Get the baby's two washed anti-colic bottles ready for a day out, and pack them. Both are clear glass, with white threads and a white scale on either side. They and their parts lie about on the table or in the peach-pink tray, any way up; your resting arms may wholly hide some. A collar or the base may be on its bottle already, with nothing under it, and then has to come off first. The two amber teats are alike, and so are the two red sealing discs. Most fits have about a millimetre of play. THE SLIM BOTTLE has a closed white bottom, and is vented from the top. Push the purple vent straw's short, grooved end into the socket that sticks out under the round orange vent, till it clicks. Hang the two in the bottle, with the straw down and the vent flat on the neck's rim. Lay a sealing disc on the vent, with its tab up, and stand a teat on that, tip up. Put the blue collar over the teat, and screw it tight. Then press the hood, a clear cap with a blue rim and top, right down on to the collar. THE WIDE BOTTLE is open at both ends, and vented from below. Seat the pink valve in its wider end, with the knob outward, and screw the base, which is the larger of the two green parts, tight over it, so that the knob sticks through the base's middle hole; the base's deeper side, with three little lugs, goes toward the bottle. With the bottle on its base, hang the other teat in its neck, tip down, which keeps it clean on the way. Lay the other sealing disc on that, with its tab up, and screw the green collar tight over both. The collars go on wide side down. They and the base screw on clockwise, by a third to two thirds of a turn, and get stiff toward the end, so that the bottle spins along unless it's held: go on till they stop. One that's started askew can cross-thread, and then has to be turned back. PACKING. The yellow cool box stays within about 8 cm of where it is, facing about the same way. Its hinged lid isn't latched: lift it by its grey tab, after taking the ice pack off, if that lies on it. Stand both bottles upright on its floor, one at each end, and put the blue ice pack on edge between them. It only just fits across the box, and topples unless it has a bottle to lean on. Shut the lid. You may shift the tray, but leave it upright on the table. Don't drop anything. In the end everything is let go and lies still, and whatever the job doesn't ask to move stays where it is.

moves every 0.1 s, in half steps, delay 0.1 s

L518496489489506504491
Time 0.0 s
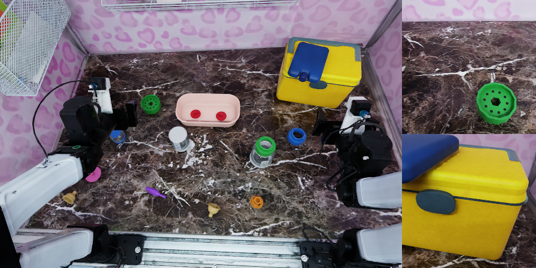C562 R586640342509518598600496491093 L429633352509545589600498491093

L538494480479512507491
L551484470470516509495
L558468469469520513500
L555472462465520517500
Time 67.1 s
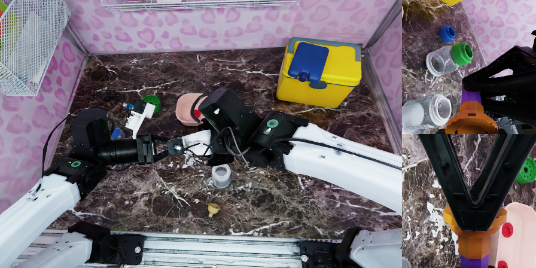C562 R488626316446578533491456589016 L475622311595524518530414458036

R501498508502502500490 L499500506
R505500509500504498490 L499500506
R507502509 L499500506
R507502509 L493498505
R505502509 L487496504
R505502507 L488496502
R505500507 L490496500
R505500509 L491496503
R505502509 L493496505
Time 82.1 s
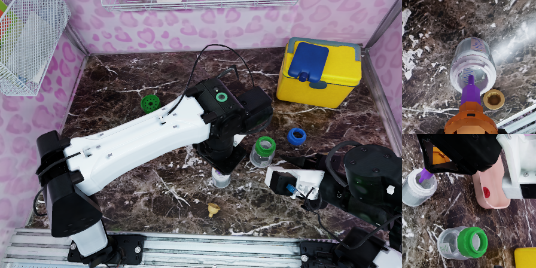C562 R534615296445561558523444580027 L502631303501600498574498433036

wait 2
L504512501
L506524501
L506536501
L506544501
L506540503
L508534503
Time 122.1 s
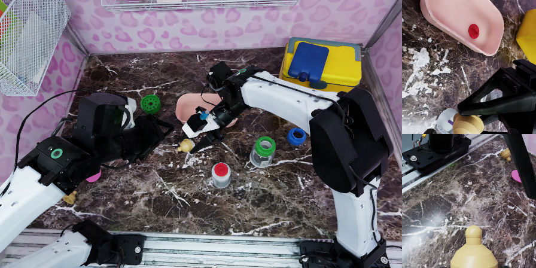C562 R479636317425546453441485579036 L468620318553567551568430522051

R486478546496504526500
R493482545494504523500
R493482541497504520500
R495480534497504518500
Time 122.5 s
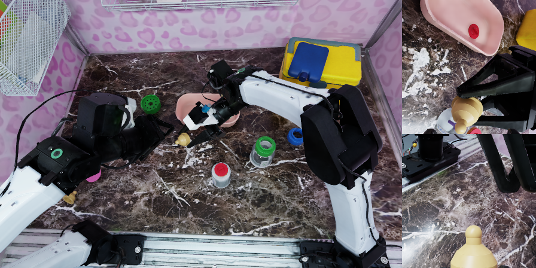C562 R478636322421538452443482580036 L468620318553567551568430522051

R495478530499502516500
R495480532497502516500
R497484534497502516500
R499488530498504514500
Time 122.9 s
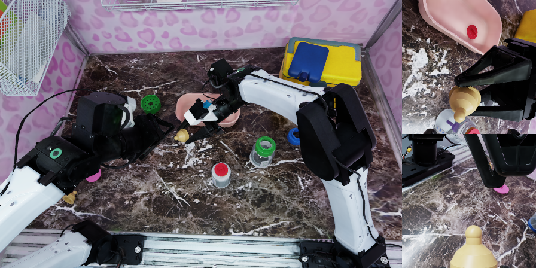C562 R477636325419534452445481581036 L468619318553567552568429521051

R500484524500502512500
R501482518500502510500
R502484514501502508500
R502484514501502508500
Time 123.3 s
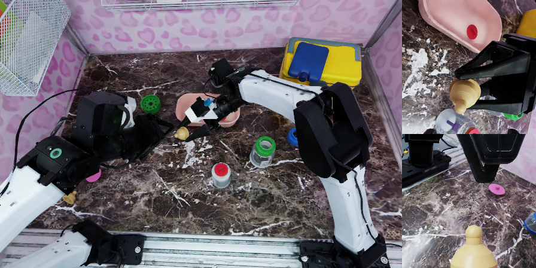C562 R476636326418531453446480582036 L468619318553567552568429521051

R502484514501502508500
R502486512
R501490508
R499494506
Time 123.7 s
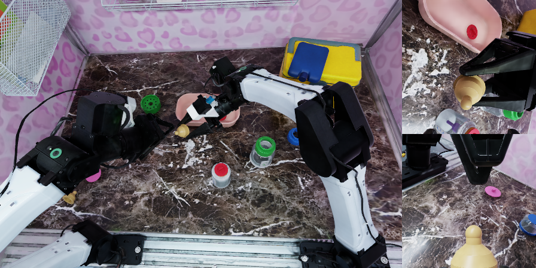C562 R477635328416529453447479582036 L468619318553567552568429521051

R498496502
hold
hold
hold
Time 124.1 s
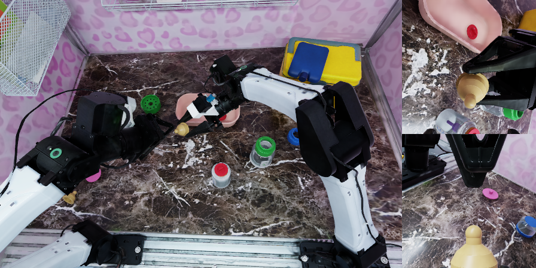C562 R477634328416528453447478582036 L468619318553567552568429521051

hold
L509514508503502496500
L516528515506506491500
L521534520506506489500
L525538520504508490500
L523524522505504493500
L522518524507502493500
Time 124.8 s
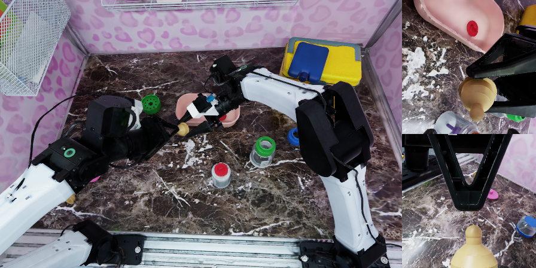C562 R477634328416528453447478582036 L470625320556566550566428520051

L519518519507502495500
L518520515
L512518512
L513516510
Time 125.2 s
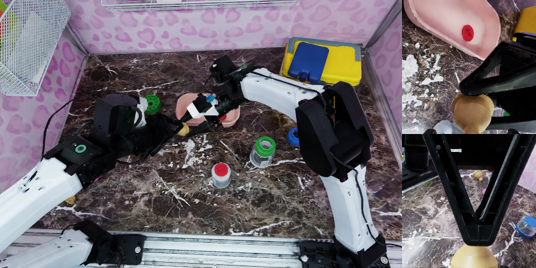C562 R477634328416528453447478582036 L472626323558564551565426518051

L511518510
L511520508
L509520508
L507518505
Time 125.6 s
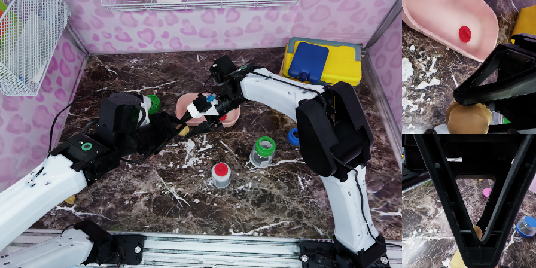C562 R477634328416528453447478582036 L474627325558563551565426517051

L504516503
L502516500
L500514500
L500516498
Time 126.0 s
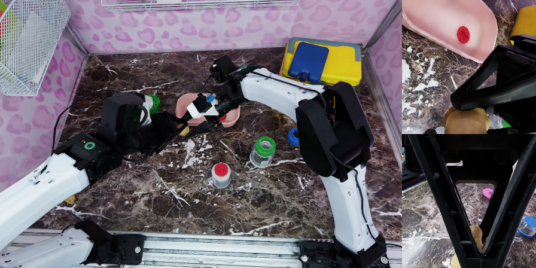C562 R477634328416528453447478582036 L475628325559563551565426517051

L500514498
L500512498
L500506502
hold
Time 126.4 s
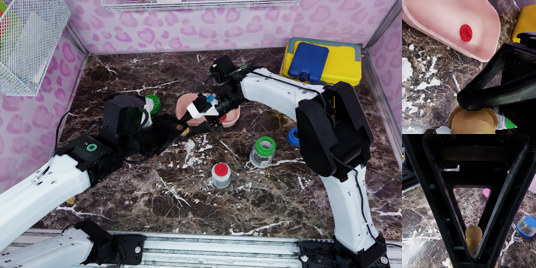C562 R477634328416528453447478582036 L475629325559563551565426517051

L500500502500498500472
L498500500500500500472
L498502500500500502486
L498502500500500502495
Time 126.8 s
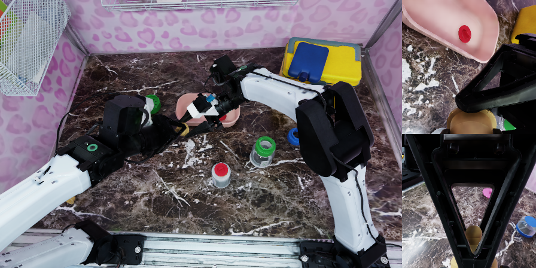C562 R477634328416528453447478582036 L475629325559562551564425517030

L498502500500500502494
L498502500500500502494
L498502500500500502505
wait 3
R500502500500500498516
R502502500500500498516
R502502500500500498511
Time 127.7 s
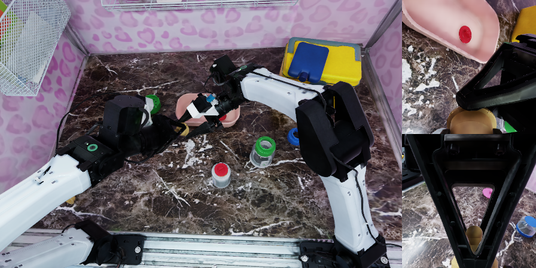C562 R477634328416528453447478582046 L475630325558563552564425517030

hold
hold
hold
hold
